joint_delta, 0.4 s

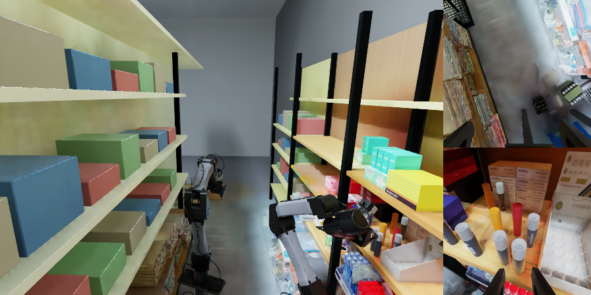R joints -127 47 75 -84 -66 -54, 58 -413 96, 60 -73 -33, -78 -63 0, 30. L joints 13 76 99 -85 6 12, 270 278 43, 47 1 -88, 0 -100 -1, 92. Camera -841 -213 574, 91 37 -21, 38 -93 0

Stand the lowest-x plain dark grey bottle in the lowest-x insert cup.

R585466453640551640501
